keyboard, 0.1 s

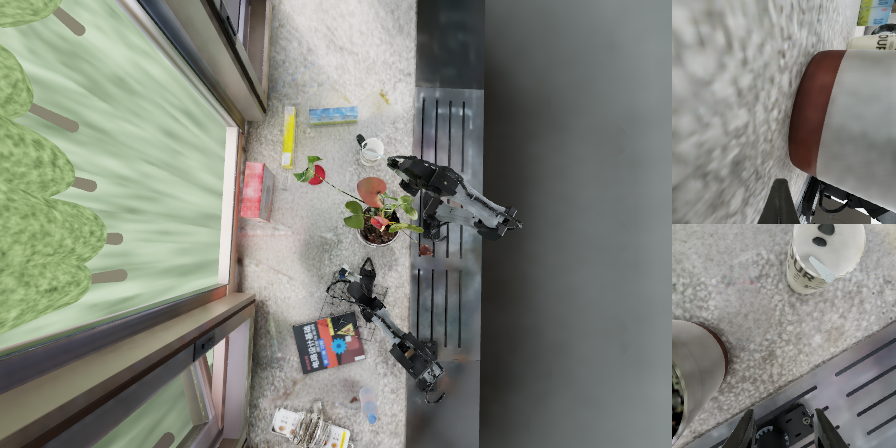R 248 1209 255, -25 94 24, 54 -7 84, 40. L 135 1410 -46, 15 48 86, 6 -88 48, 0. Camera 1437, 0 100 7, 100 0 0

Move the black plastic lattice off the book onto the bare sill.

R> x1
